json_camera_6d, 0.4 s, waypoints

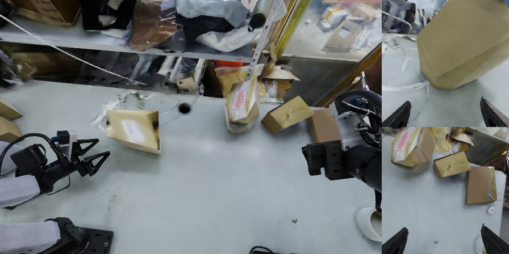R 299 44 432, 11 -16 98, 97 -18 -14, 91. L -304 70 666, 74 -46 49, 67 43 -61, 86. Camera 700, 0 -42 -91
{"right": {"position": [0.299, 0.044, 0.432], "rotation": [-0.194, -0.971, -0.142, 0.975, -0.175, -0.137], "gripper": 0.091}, "left": {"position": [-0.304, 0.070, 0.666], "rotation": [-0.068, -0.775, -0.628, 0.665, 0.434, -0.607], "gripper": 0.086}}

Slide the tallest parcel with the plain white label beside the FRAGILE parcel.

{"right": {"position": [0.324, 0.039, 0.418], "rotation": [-0.028, -0.993, -0.115, 0.998, -0.021, -0.063], "gripper": 0.091}, "left": {"position": [-0.304, 0.070, 0.666], "rotation": [-0.068, -0.776, -0.627, 0.665, 0.433, -0.608], "gripper": 0.086}}
